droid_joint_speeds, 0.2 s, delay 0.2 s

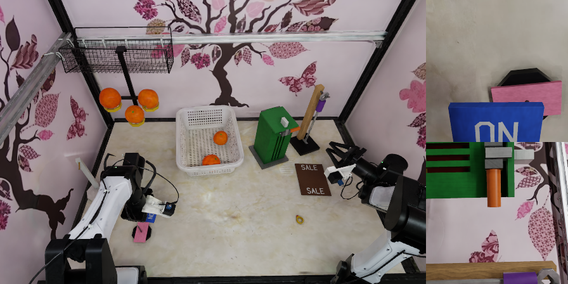R joints -29 98 37 62 -68 -90, 395 -340 208, 77 63 1, -1 1 100, 34. L joints 0 75 53 -65 0 101, 213 303 109, 5 0 -100, -98 18 -5, 41. Camera -139 77 873, 65 -1 -76, -2 -100 -1

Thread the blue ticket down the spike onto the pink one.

[0.00, 0.00, 0.00, 0.00, 0.00, 0.00, 0.64, 0.18, -0.08, -0.08, 0.01, 0.01, 0.17, 0.68]
